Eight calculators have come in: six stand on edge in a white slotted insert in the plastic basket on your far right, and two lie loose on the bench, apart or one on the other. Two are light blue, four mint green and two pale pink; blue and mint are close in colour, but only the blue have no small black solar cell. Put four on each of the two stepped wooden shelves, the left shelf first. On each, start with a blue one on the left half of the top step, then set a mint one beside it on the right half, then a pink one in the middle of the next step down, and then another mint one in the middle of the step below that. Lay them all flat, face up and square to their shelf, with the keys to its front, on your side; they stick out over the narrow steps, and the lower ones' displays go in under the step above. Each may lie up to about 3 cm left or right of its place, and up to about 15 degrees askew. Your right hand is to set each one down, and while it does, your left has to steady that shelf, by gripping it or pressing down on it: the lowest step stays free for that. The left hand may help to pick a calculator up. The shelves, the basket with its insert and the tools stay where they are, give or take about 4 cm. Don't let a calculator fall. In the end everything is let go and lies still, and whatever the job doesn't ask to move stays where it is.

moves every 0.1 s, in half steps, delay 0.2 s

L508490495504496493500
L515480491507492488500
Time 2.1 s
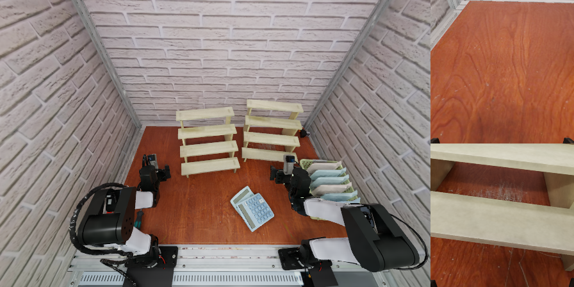C552 R589679355495536593600498506092 L429687353482544588598499520092

L544458478517490476500
L572432471527490467500
L602424464532498456492
L618428460533502447492
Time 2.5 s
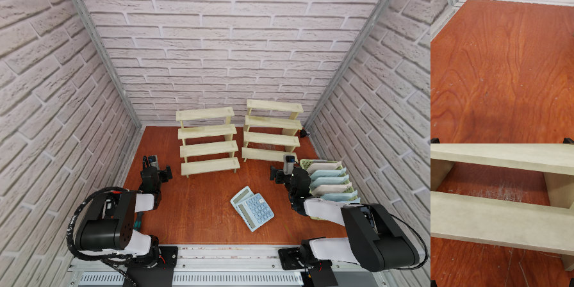C552 R589679355495536593600498506092 L436684350485541590597490520092

L631450456524508442492
L638466456516512439500
L637480453506516438494
L636486450498520438495
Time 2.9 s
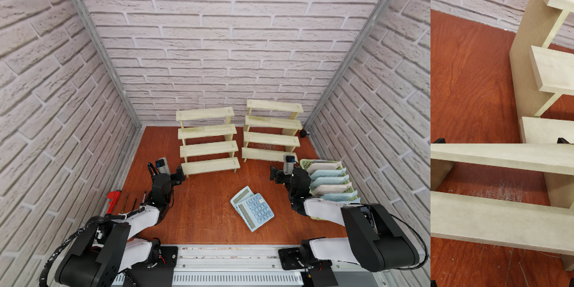C552 R589679355495536593600498506092 L460676344504529595593464507082

L634494442488522439493
L633502434483524440500
L627510423472524443494
L620516416464524445500
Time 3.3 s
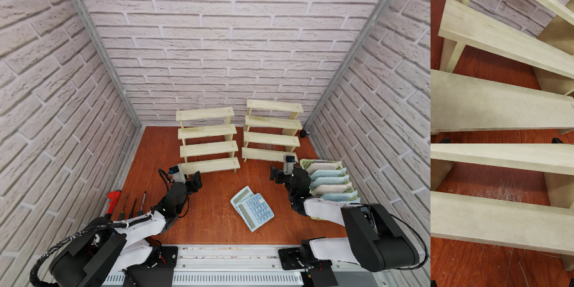C552 R589679355495536593600498506092 L486676334530529591579439494073

L609526407453522450494
L606526401447522453500
L603524394445520456494
L599518392443518460500
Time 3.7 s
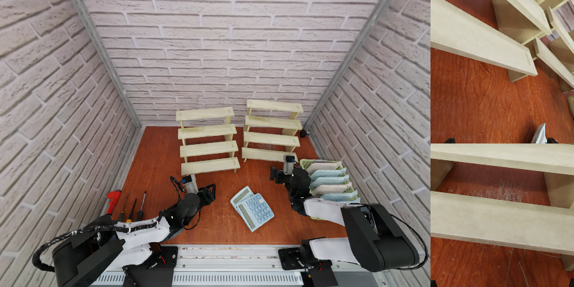C552 R589679355495536593600498506092 L505680318552537577561421497067

L591514391447514467494
L584510394451512472500
L572504410462510479500
L559500428468506483500
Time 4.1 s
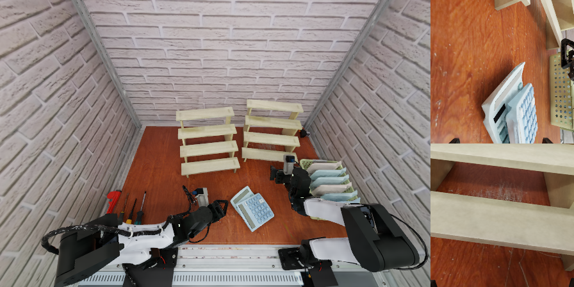C552 R589679355495536593600498506092 L520683298567545558549413511059

L541494452480502487500
L532490468486500492500
L520488487493498493500
L515486498496496495500
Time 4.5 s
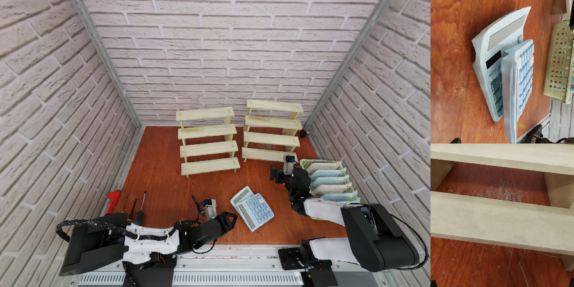C552 R589679355495536593600498506092 L526684287573549548545413520059

L511488502
L511488502
L510488504
L510488506
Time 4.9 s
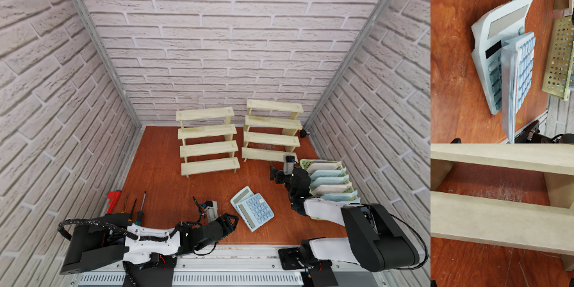C552 R589679355495536593600498506092 L527684286573549547544413522059

L510486506
L509488505
L503494502
hold
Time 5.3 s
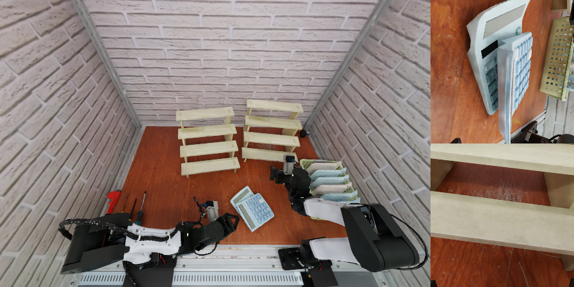C552 R589679355495536593600498506092 L529683287573548548543412522059

hold
hold
hold
L508500502
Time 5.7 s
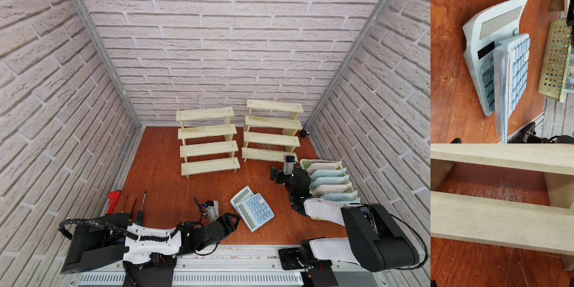C552 R589679355495536593600498506092 L529683287573548549543412522059

L516500505502502497500
L534506514
L549506523505500496500
L562504529506502494500
L566500534507502493500
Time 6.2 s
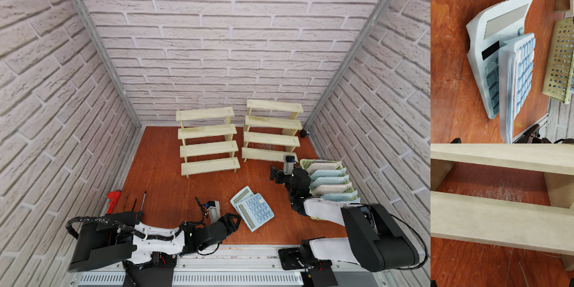C552 R589679355495536593600498506092 L531686288572550549545414523059

L557498533506502490500
L550500526505502491500
L538496521502504492500
L535494519502504492500
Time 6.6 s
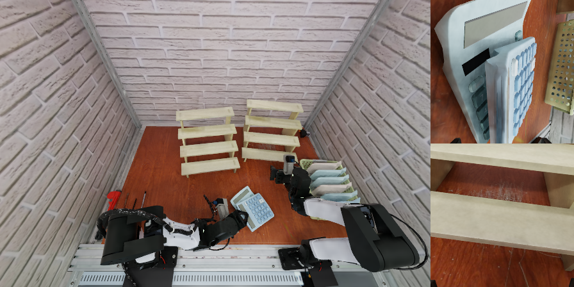C552 R589679355495536593600498506092 L540689293571549551544413522059

L527494517501504494500
L523496512503504495500
L515496507502506497500
L511496505502504497500
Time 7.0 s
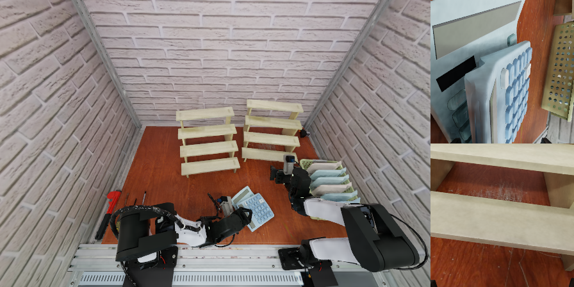C552 R589679355495536593600498506092 L544690295571548551543412522059

L509494505502504497500
L510494504502504497500
L507494504502504497500
L507494504
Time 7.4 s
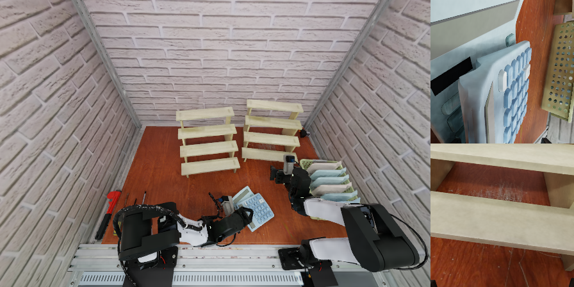C552 R589679355495536593600498506092 L545690295572548551543412522059

L505496503
L505496503
L505496503
L504496500
hold
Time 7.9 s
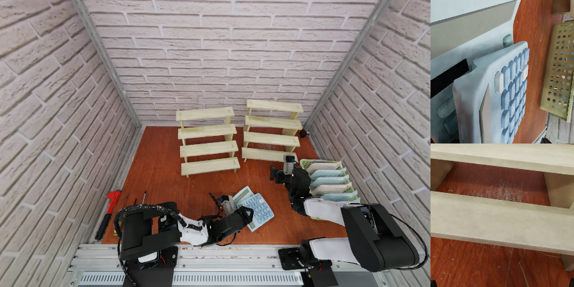C552 R589679355495536593600498506092 L545689296572547551542412521059

hold
hold
hold
hold
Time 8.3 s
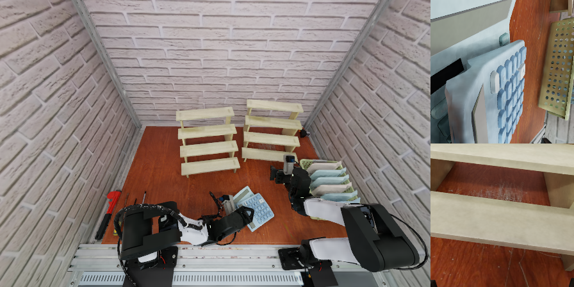C552 R589679355495536593600498506092 L546689296573546550542412520059

L502502501
L502504501
L505504503
L507504507
L507500507
L507500507
L502500504
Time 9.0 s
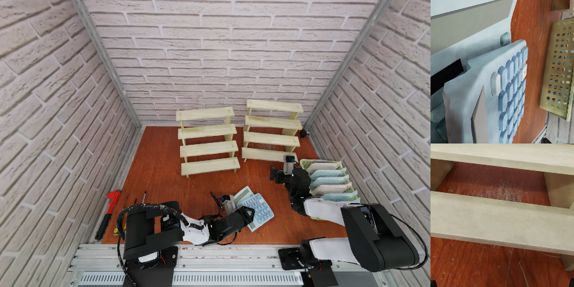C552 R589679355495536593600498506092 L547690297573546550542412520059

hold
L500502500500498500460
L500502500500498500460
L500500500500498500460
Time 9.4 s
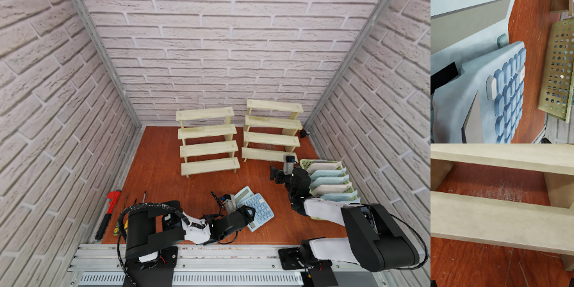C552 R589679355495536593600498506092 L547690297573546550542412520041

L502496501501498498480
L502494501501498498485
L501494503501498498485
L501492503499498497485
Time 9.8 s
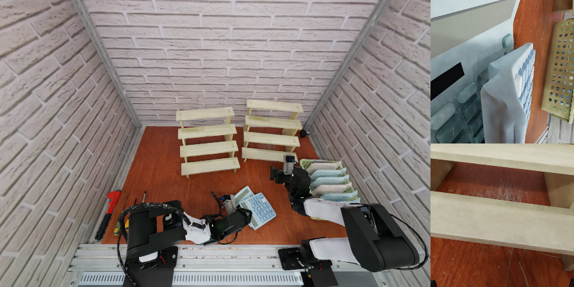C552 R589679355495536593600498506092 L547691297573547550543412521016

R487492499504488493500 L498492503500498500490
R476482497507478488500 L494490501498498503490
R451468488518458478495 L493472500499498506490
R433454480526442469495 L494450499499500506490
R417444470536428461493 L488420497500508507490
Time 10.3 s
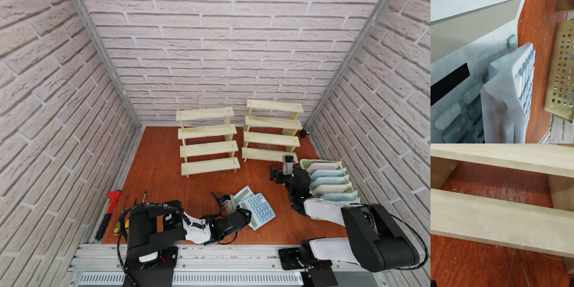C552 R587678355490535593599494513090 L546691297571549550545413521016

R406438466543420456495 L484398495505516508490
R400440460550416453493 L462400497509532515490
R399444454555416452495 L437414499513546525490
R399448447560416452493 L400444502514556534490
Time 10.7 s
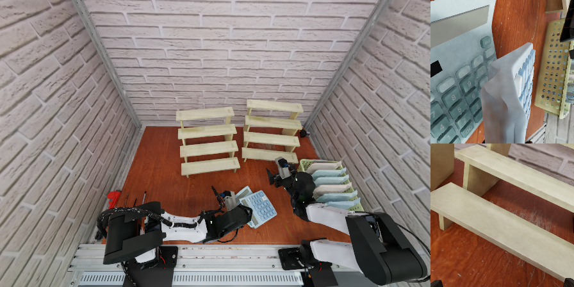C552 R577672350463524590586471543081 L545677297573549548547414517016

R400450441563418454495 L377466497513564541490
R404458431567418457493 L365484487505568538490
R406466423567418459495 L361494478498568534490
R409476411568420462493 L364494465488566523490
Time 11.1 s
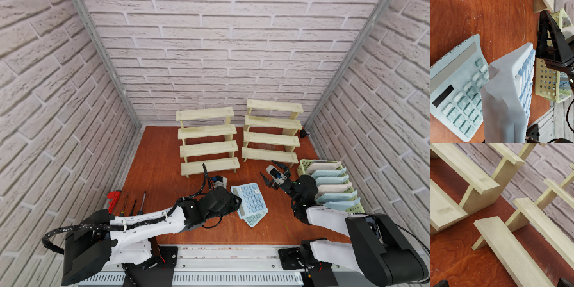C552 R565665344435512575556440557073 L525667305573557538561421501016

R412476403571420464495 L369488454481562512490
R417478395574422468492 L390470439479560496490
R422480391575424473494 L411452427480558483490
R428484388576426479493 L449434415488558474490
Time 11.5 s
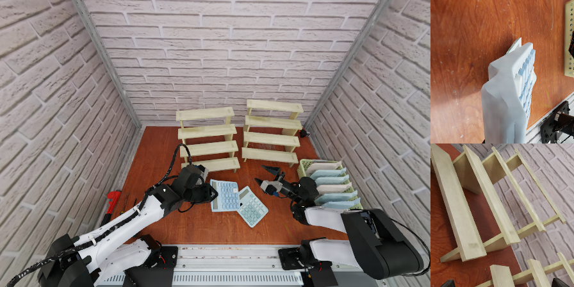C552 R553661334413505550523415548064 L501665309570568523570429494016

R434486386576426483495 L476424410494556468490
R442486392576430488493 L497428414498548468490
R448486397575432492495 L508434423500542469490
R456486414568440497494 L510448438499530476490
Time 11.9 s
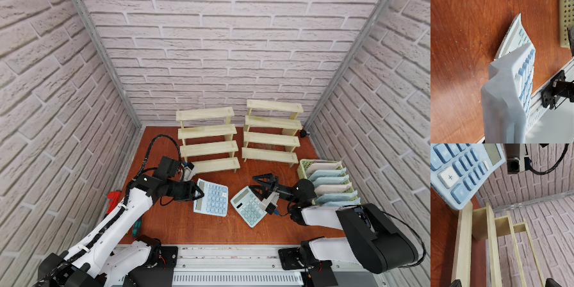C552 R543658320401501517502401517055 L492658304577563506563424483016

R461486429561446500500 L511458452496522479490
R471488447548458502500 L509466463497514482490
R478494460534466502500 L508470468496512483490
R487500475521478501500 L508472472495508485490
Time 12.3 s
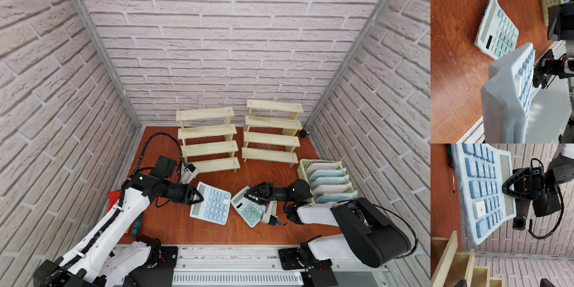C552 R536655309401500489501401485050 L492655300580560500558422476016

R491504485512486500500 L507474474493508484490
R494502491506490499500 L509474475493508484490
R493502496501494498500 L508474479494506487490
R494502499 L508480484495506490490
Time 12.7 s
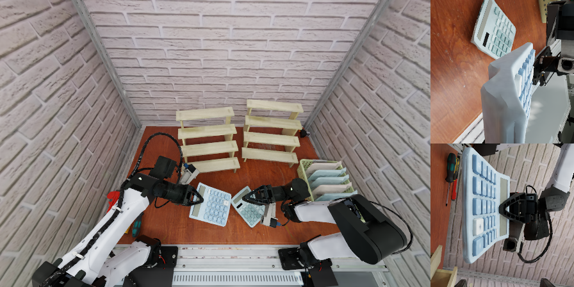C552 R535654306402501481504403475050 L492654298581558498556421475016

R494504499 L506486490497504493490
R496502500 L504494493
hold
hold
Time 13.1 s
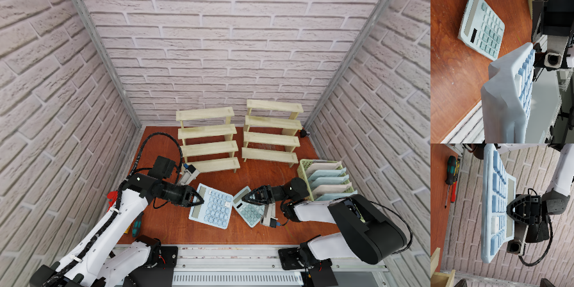C552 R534654306402501479504403475050 L493652297584554496552418475016

hold
hold
hold
hold
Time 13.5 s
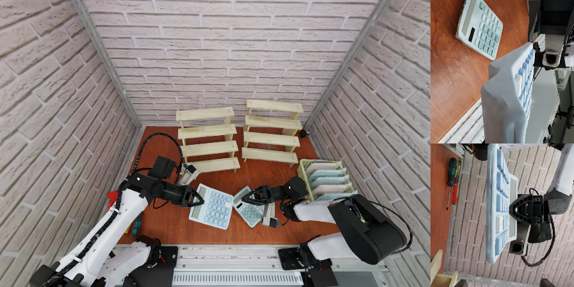C552 R534655306402502479503403477050 L493652296584554495551418475016

R498498503 L501498503502496497490
R497500505502504501500 L502494504505494491490
R481500507 L503494502505494489490
R467502508499508502500 L505502496503494488490
R446500504497508501500 L502512497498494492490
R434502504497510501500 L499516497496496495490
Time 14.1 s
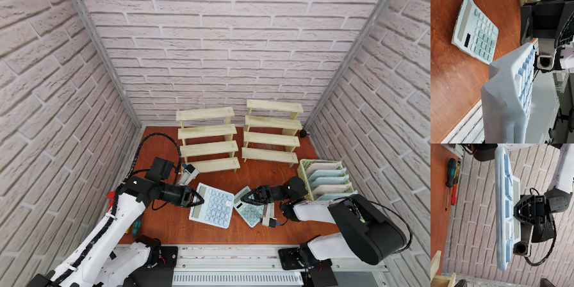C552 R532654305403501478504403475050 L493649296586550499548417472016

R437504503497508498500 L500512500
R447506505497508498500 L501512503
R466510510497508498500 L501514503
R479512511497508498500 L501514503
